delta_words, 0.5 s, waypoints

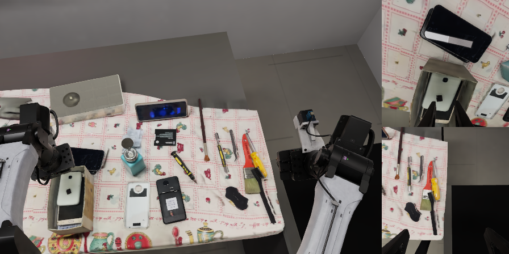R 261 734 308, -8 88 47, 99 0 16, 94. L -345 825 312, -3 99 10, 93 -1 36, 25. Camera 958, 0 88 47, 100 0 0

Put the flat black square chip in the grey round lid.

R up 1 tipaway 0 open 1 L right 3 down 5 near 31 tipnear 5 ccw 2 tipright 2 close 1
